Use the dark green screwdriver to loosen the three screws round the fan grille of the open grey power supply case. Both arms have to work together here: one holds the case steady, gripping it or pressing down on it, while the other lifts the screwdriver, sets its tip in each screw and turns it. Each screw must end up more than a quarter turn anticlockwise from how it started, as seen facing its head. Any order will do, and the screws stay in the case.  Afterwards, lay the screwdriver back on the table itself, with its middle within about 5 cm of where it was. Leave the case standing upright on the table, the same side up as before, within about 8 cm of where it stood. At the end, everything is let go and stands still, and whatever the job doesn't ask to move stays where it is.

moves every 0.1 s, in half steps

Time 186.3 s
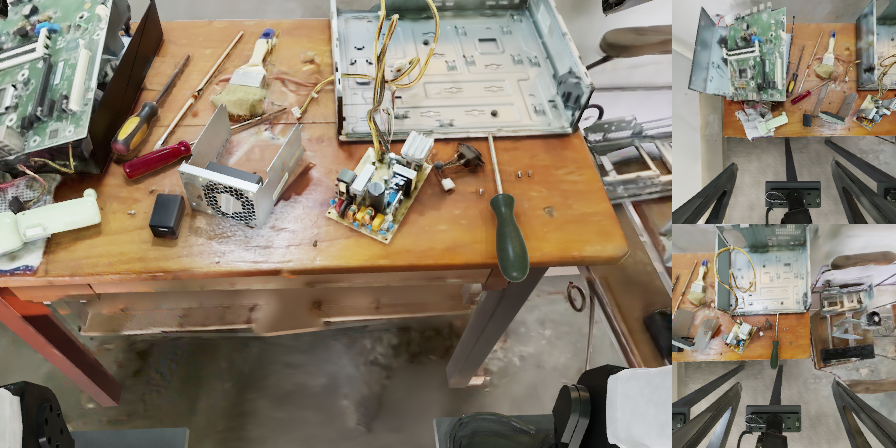C556 R567560338497590544600502503092 L433563337499589547600499505092

R487504502 L507510496504506498500
R477510503498504501500 L514520493508512498500
R445522506498510501495 L535542484521528494495
R422528511498516501495 L554554474536544491495
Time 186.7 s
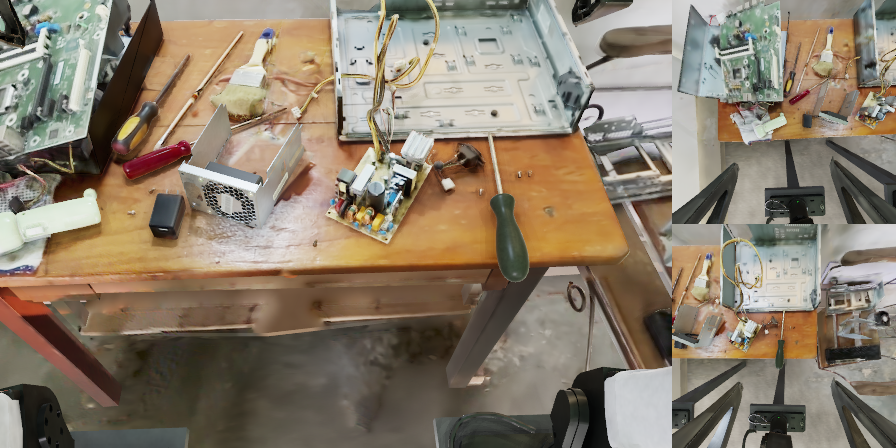C556 R560564339495591540600503506089 L435570336503586550600498499089

R395538514498524501492 L577574461545560486493
R380540516498534501494 L593588457550574483495
R372548518498542501491 L600592458549580482493
R371556525496548500494 L602588461549582482494
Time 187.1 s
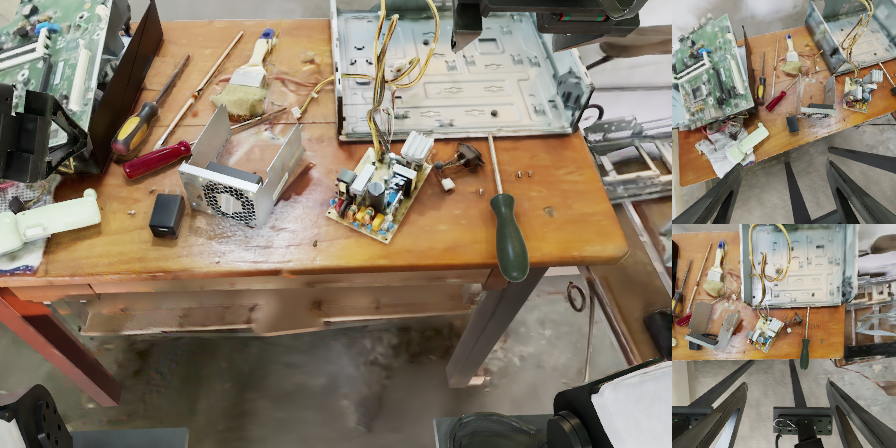C556 R536572340497593536600503502078 L446589329525572564595495469080

R372560527496550500492 L593566470547574483492
R368554532500550500494 L583550473544566484495
R362540537506548504491 L564522481537550488493
R356532540510546506494 L547506487529538492495
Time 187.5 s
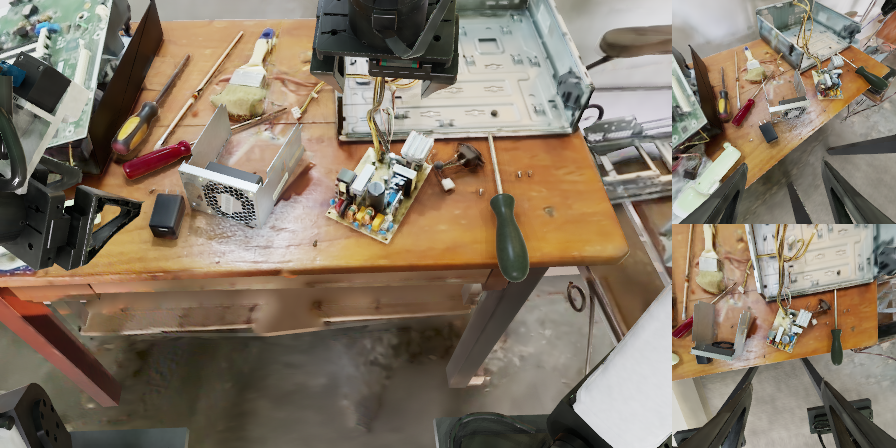C556 R511585343506596528599498486068 L456601325548559565582495443070

R357536537508544507491 L531490495524524494500
R358544534505542506494 L520486499516516496500
R389562537507534505492 L513484500512510496500
R418578542507528505494 L509484500510508497500
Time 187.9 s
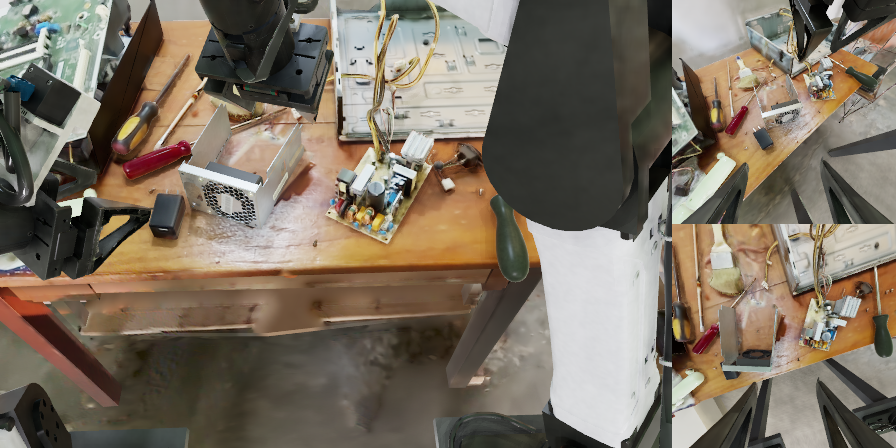C556 R489598347510597524596497472057 L458601325552556564579497438069

R460574541509522504491 L507484501510508497500
R480564540509514504494 L507486501510506497500
R498546528508510503492 L507488501508506498500
R509540518505506497494 L504490500
